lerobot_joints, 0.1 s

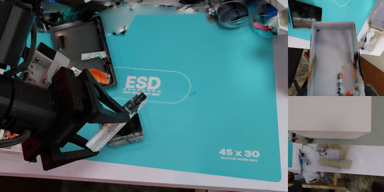R joints -14 77 98 -84 -7 -12, 276 -355 316, 46 2 -89, 0 -100 -2, 92. L joints -21 77 52 -42 35 -55, 237 120 142, 9 -64 -76, 41 -67 62, 64. Camera -2 -6 703, 45 12 -88, 6 -99 -11
{"right_j1.pos": -13.8, "right_j2.pos": 77.0, "right_j3.pos": 98.3, "right_j4.pos": -84.2, "right_j5.pos": -6.6, "right_j6.pos": -11.7, "right_grip.pos": 100, "left_j1.pos": -21.4, "left_j2.pos": 76.6, "left_j3.pos": 51.9, "left_j4.pos": -42.1, "left_j5.pos": 35.1, "left_j6.pos": -54.5, "left_grip.pos": 69}

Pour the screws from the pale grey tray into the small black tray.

{"right_j1.pos": -13.8, "right_j2.pos": 77.0, "right_j3.pos": 98.3, "right_j4.pos": -84.2, "right_j5.pos": -6.6, "right_j6.pos": -11.7, "right_grip.pos": 100, "left_j1.pos": -17.6, "left_j2.pos": 78.6, "left_j3.pos": 51.8, "left_j4.pos": -43.6, "left_j5.pos": 44.0, "left_j6.pos": -50.3, "left_grip.pos": 58}
